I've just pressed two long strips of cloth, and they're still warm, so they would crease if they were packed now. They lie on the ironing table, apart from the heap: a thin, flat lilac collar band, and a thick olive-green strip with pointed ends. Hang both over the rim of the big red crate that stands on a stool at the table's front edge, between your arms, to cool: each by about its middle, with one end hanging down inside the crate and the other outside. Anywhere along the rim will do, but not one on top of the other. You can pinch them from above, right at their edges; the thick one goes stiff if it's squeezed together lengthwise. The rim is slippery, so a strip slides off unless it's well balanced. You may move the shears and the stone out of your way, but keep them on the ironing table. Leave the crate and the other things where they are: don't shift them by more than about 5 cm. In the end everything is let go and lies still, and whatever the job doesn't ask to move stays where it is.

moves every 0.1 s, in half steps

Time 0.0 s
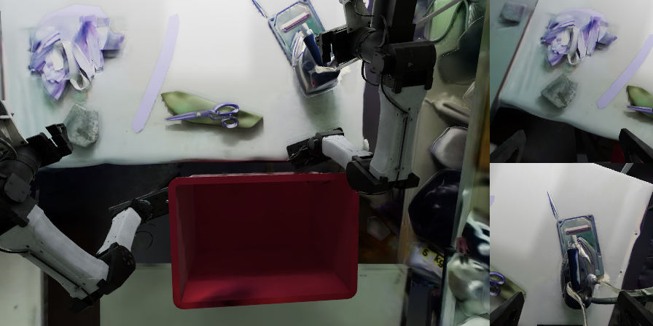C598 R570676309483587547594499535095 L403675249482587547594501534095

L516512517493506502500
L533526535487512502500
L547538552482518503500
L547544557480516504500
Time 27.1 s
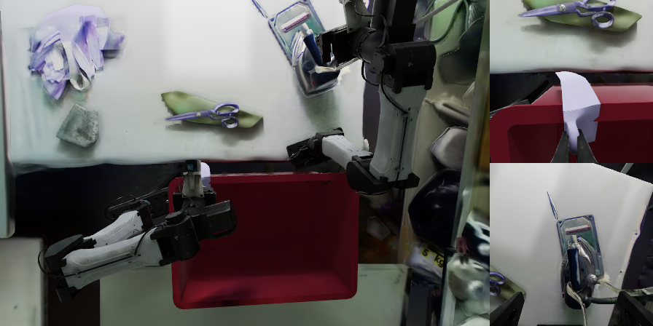C598 R570676309483587547594499535095 L487700213503596529600496503009

L483510507507498511492
L483512507505498512492
L483512507505498512492
L486508506505500510492
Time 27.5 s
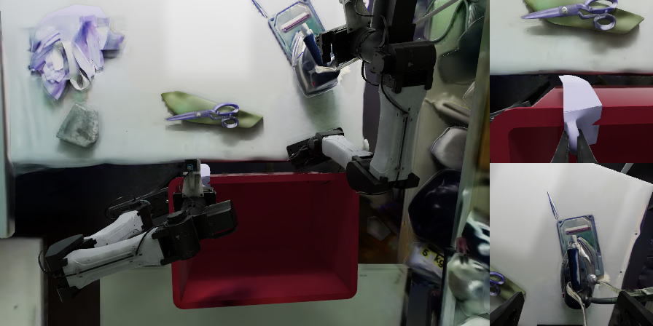C598 R570676309483587547594499535095 L486701213501595531600498503009

L487506502504500508492
L489502501
L492502500
L496500499
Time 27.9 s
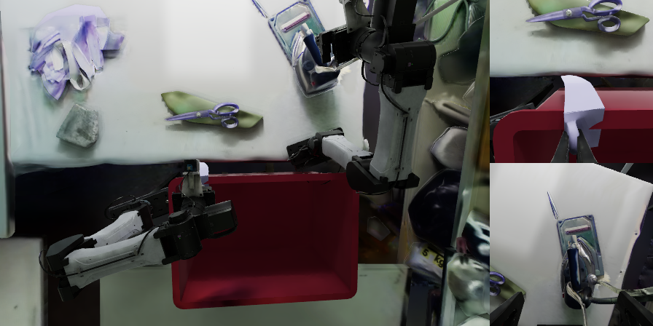C598 R570676309483587547594499535095 L485702214499595532600500503009

hold
hold
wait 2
L500500500498500499518
L500500500498500499518
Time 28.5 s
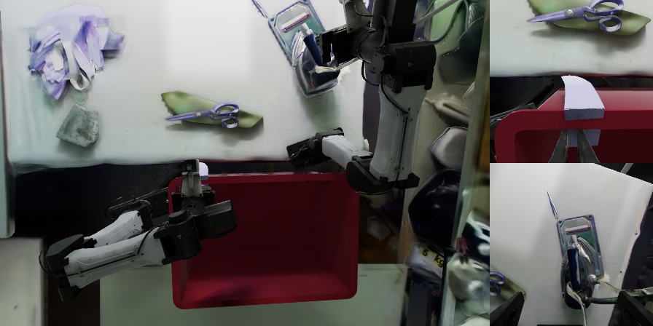C598 R570676309483587547594499535095 L485702214498595532600501503019

L500500500498500499515
hold
hold
hold
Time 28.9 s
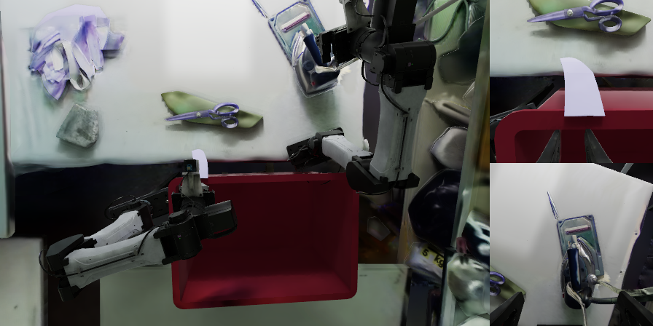C598 R570676309483587547594499535095 L485702214498595532600501503026

hold
hold
L502478492498502493500
L502456488498502487500
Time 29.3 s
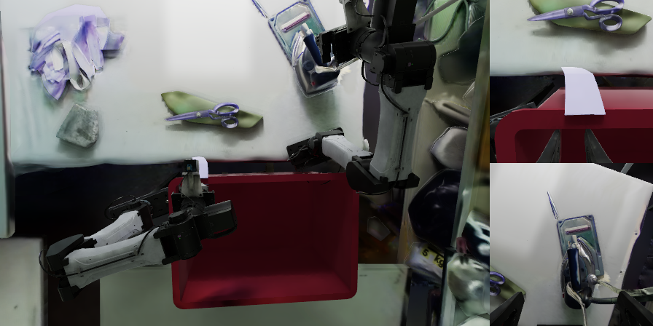C598 R570676309483587547594499535095 L485701213498595531600501503026

L485424493500502475500
L468400501502502465500
L441412515506500473500
L429434526507500483500
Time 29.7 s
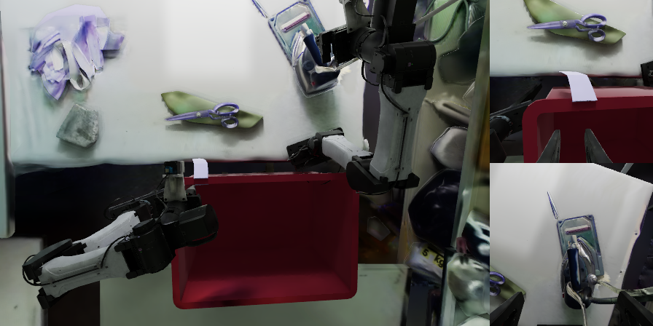C598 R570676309483587547594499535095 L479688215512593534599485506026

L432462531508502496500
L437474535506502502500
L440472538508504500500
L442470538511506499500
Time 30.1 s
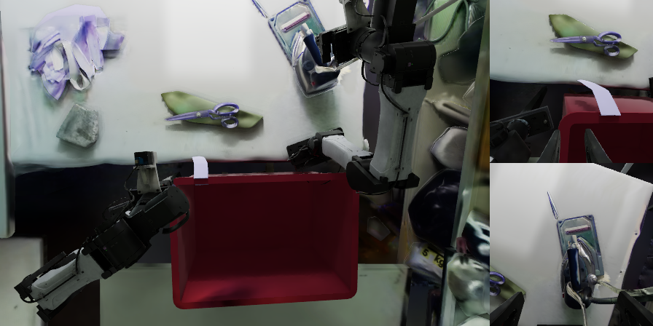C598 R570676309483587547594499535095 L466685221508593536598487512026

L440466538511508499500
L447466536511510499500
L456468534509510499500
L471474526509514499500
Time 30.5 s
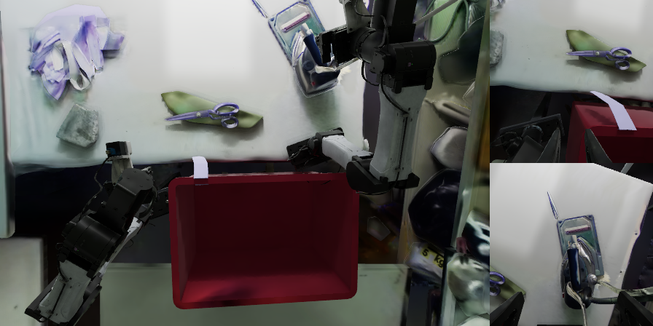C598 R570676309483587547594499535095 L455682227505592538598488516026

L480476523507514498500
L485478521508514496500
L489478522508510496500
L493480521508510496500
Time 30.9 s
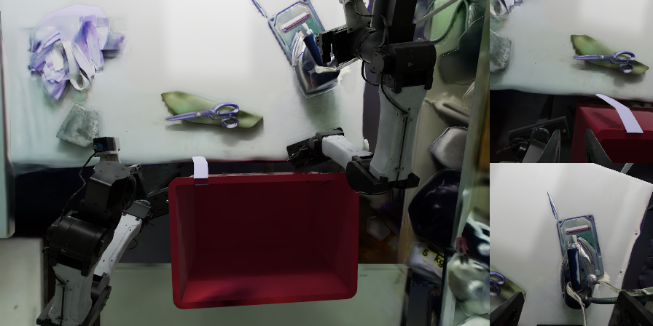C598 R570676309483587547594499535095 L450681229506592538598488514026

L496482520508510496500
L496482520508508496500
L496482520509506497500
L496480520509506497500
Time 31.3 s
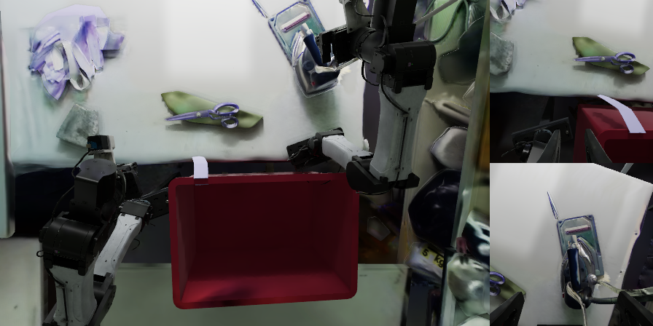C598 R570676309483587547594499535095 L447680230506592539598488513026

L498480520509504497500
L503482518509504497500
L506484514508506496500
L507486513508504496500
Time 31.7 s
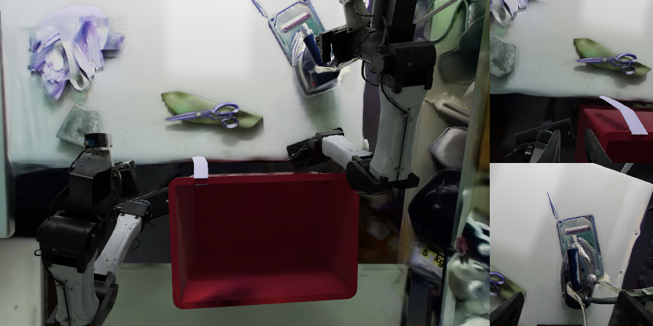C598 R570676309483587547594499535095 L446680231506592538599489513026

L507486513508504496500
L508484513509502497500
L507484513509502497500
L507486513509502497500
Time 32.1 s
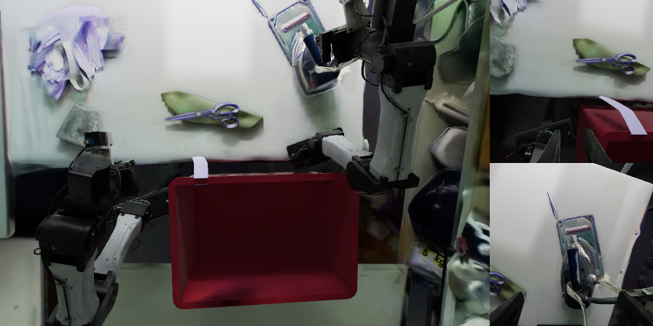C598 R570676309483587547594499535095 L447679232506592539599488512026

L505490510507500498500
L504494508
L503496505
L501498503
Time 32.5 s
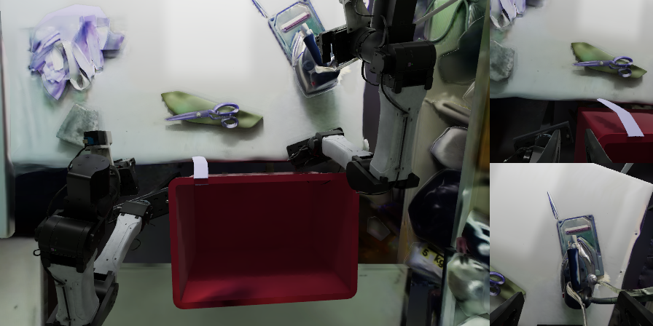C598 R570676309483587547594499535095 L447678233507591541599487511026

hold
hold
hold
R480508490498492493460
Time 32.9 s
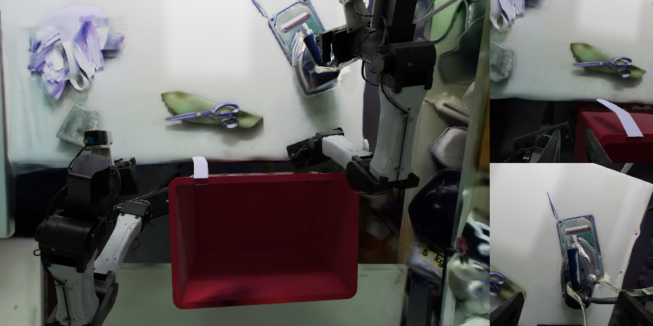C598 R569676309484587547594499535086 L447678233507591541599487511026

R460518479497482489460
R439528468495474484470
R435532461494472479490
R449524467495478482495
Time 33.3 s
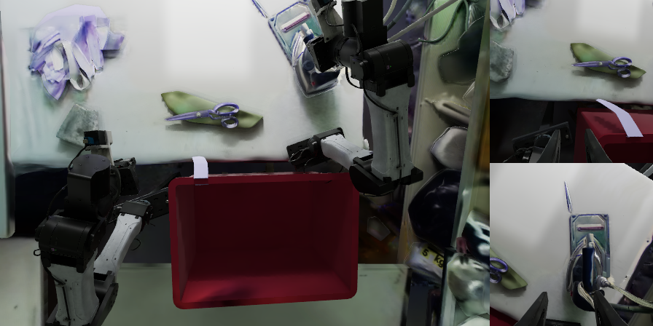C598 R558680305482590541586494551047 L447678233507591541598487511026

R454524467496480480500
R452528466494478479500
R456530467494480479500
R453536469492478479500
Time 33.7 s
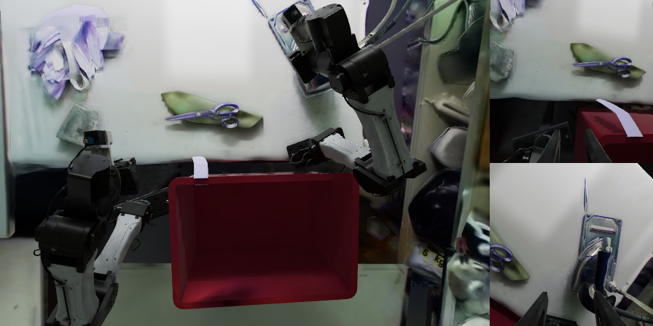C598 R548682300483591537577488563047 L447678233507591541598487511026

R451540468490478478500
R455536469489480480500
R453540469489478480500
R452540466490476478500
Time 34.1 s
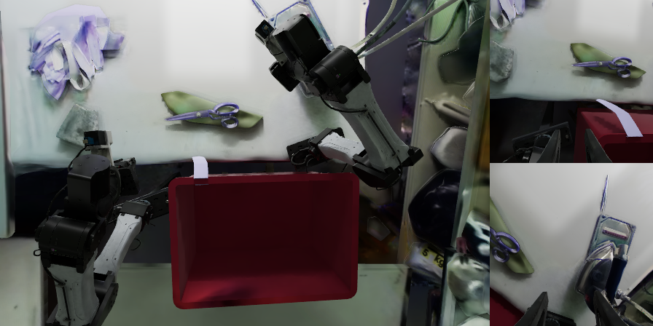C598 R539687295485594531565485574047 L447678233507591541598487511026

R455538469491478481500
R451542468491476481500
R451544468491474481500
R453540469493476483500
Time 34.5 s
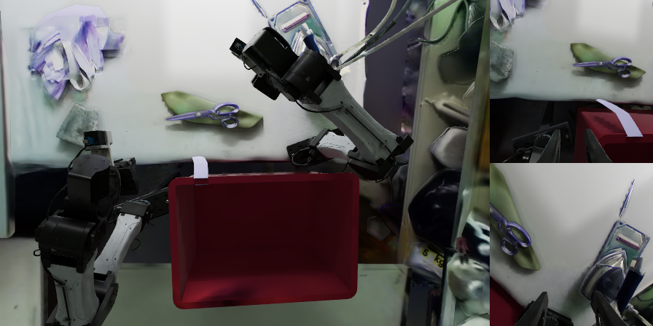C598 R529693289488596525552485584047 L447678233507591541598487511026

R449544469493474483500
R446546471493472483500
R446544473494470486500
R441548473493468487500
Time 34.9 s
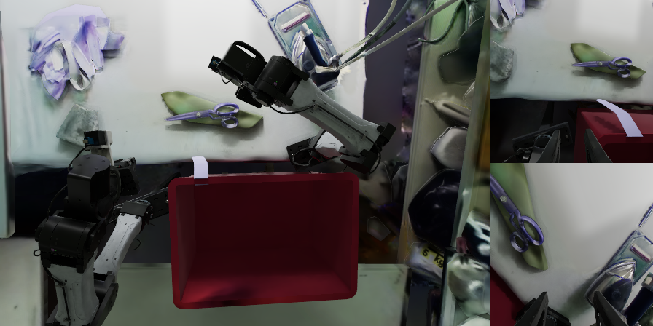C598 R520700284493598519538485591047 L447678233507591541598487511026

R437546472493466489500
R440544471492468491500
R436548470490466491500
R432546468492466493500
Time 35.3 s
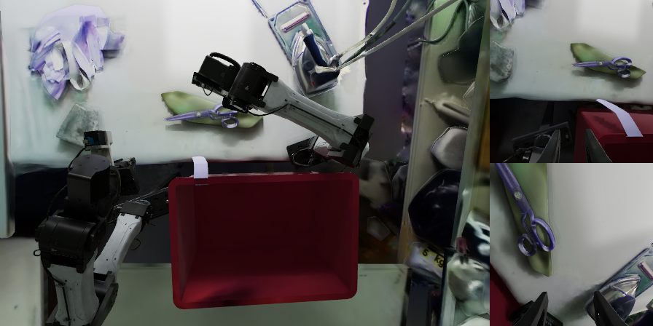C598 R512708280497599514522487597047 L447678233507591541598487511026

R430544468491466495500
R431550466489464495500
R432552464489464496500
R435550465489466496500
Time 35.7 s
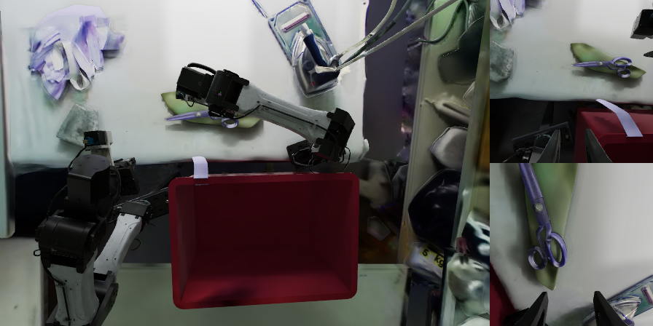C598 R501716276499600509506491599047 L447678233507591541598487511026

R452536472490474497500
R459528477490476499500
R465524479492480500500
R467526479492480498500
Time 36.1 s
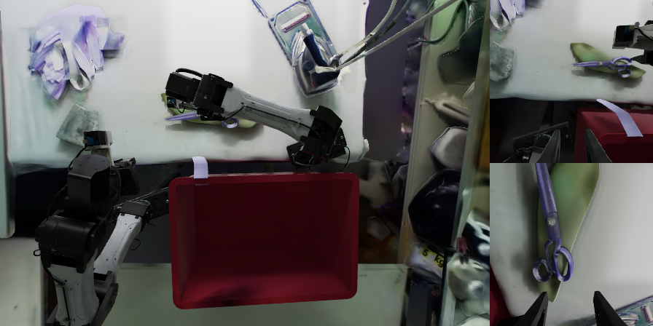C598 R495721273498600506496494600047 L447678233507591541598487511026

R469526478492482498500
R475524480493484496500
R481518481492486498500
R483516482494486498500
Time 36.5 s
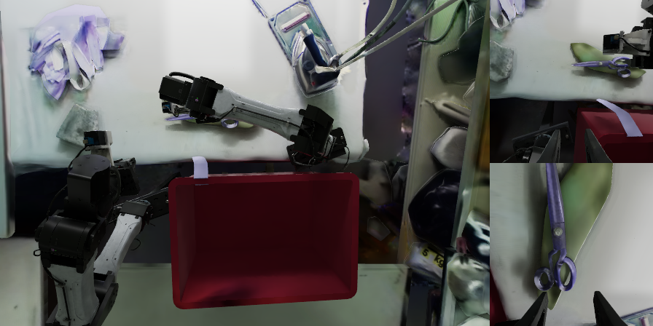C598 R492724272499600504490496599047 L447678233507591541598487511026

R484516483494488498500
R483516482495488496500
R482516484493488496500
R488514486495490496500
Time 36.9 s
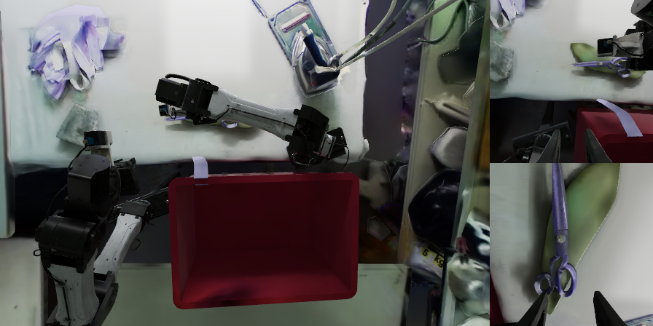C598 R489726271499600503486497599047 L447678233507591541598487511026

R496510486495492496500
R500506487495494496500
R500506487495496496500
R500506487495496496500
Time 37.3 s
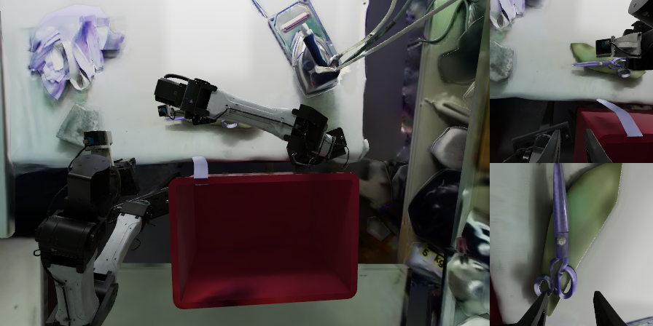C598 R489726271498600502485497599047 L447678233507591541598487511026

R500506487495496496500
R499506489497496497500
R502504492
R503502497
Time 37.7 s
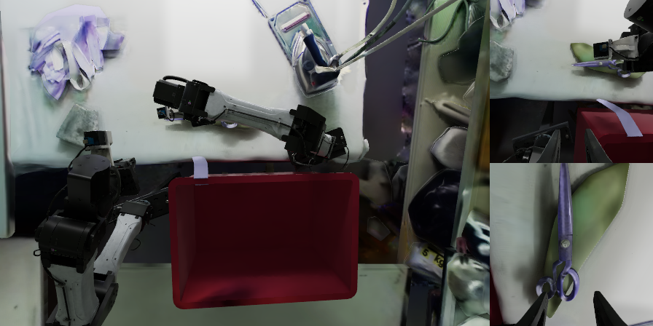C598 R488727269499600501484499599047 L447678233507591541598487511026

R504500499
R504500499
hold
hold
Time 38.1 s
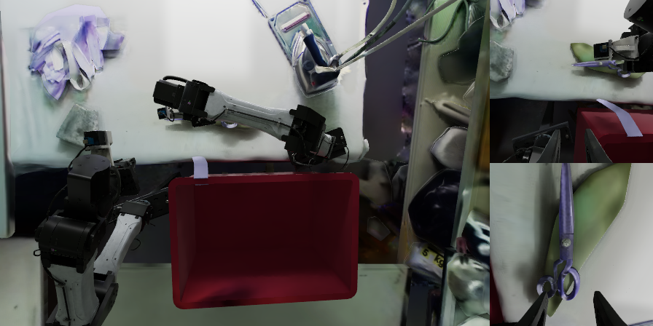C598 R488727269499600501483499599047 L447678233507591541598487511026

hold
hold
R501530496500502500500
R500560494500504500500
R500566492
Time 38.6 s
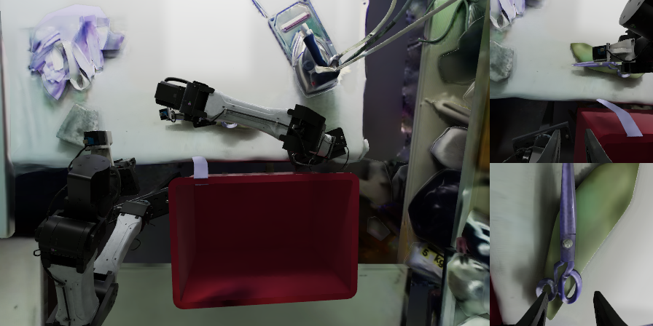C598 R490732269501600500483500599047 L447678233507591541598487511026

R494566494499506502500
R486558498503506505500
R488558498502508507500
R490554497501506504500
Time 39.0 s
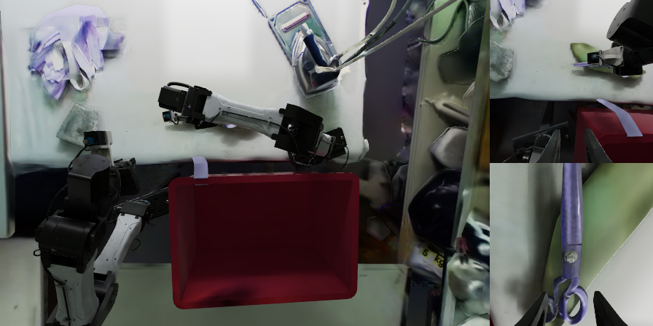C598 R490740268502600500484500599047 L447678233507591541598487511026

R490536499501506504500
R489530501503506505500
R492528500501504504500
R496530499
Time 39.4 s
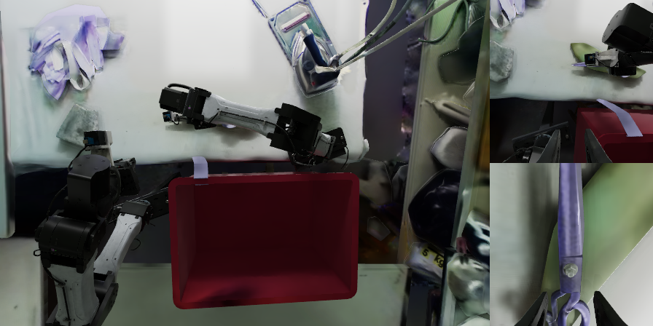C598 R489744268501600500485500599047 L447678233507591541598487511026

R498530499
R498530499
R501530498
R501528498
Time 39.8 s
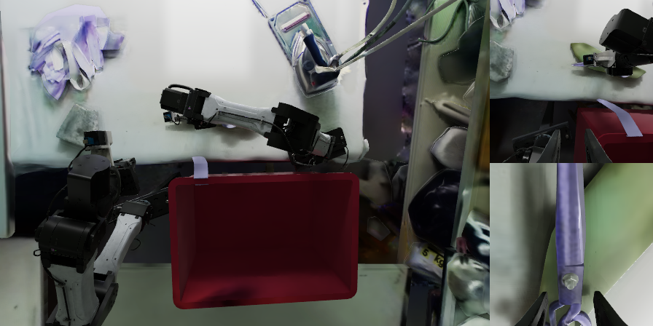C598 R489747268500600500485500599047 L447678233507591541598487511026

R501520498
R498514499
R498512499
R501512498
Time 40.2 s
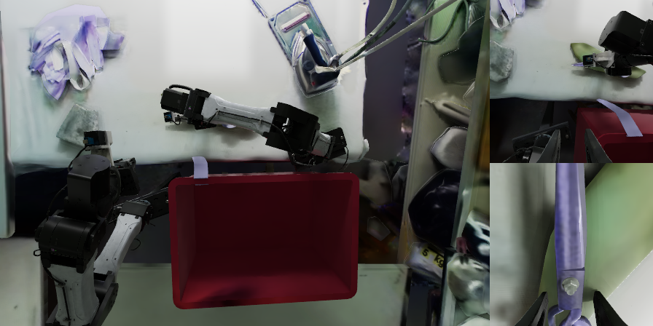C598 R489748268500600500485500599047 L447678233507591541598487511026

R501510498
R501508498
R501506498
R503504499
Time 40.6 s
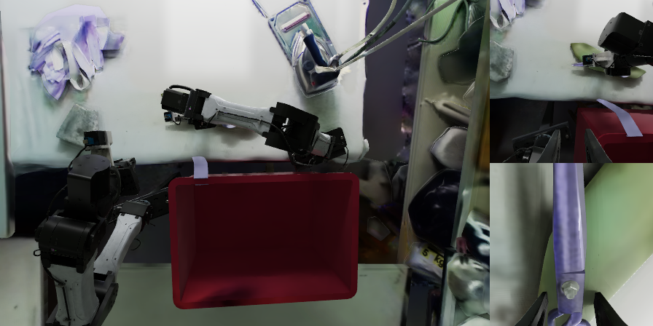C598 R489749267500600500486500599047 L447678233507591541598487511026

R503504499
hold
hold
hold
